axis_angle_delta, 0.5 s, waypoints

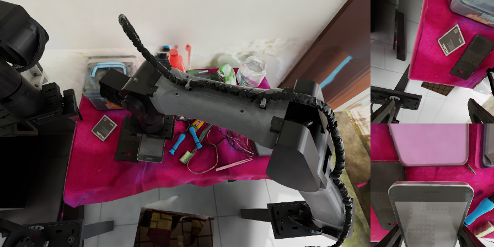R 248 58 46, 3 7 -100, -16 -98 -7, 70. L 237 256 168, -1 0 -100, 29 -96 0, 92. Camera 46 1 558, 41 -6 -91, -8 -100 4

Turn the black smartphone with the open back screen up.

right position: -0.7 -0.6 -2.4; rotation: -0.84 0.55 0.00 5.0; gripper: 6.0
left position: -0.1 0.1 -0.1; rotation: 0.61 0.77 -0.18 0.7; gripper: 9.3
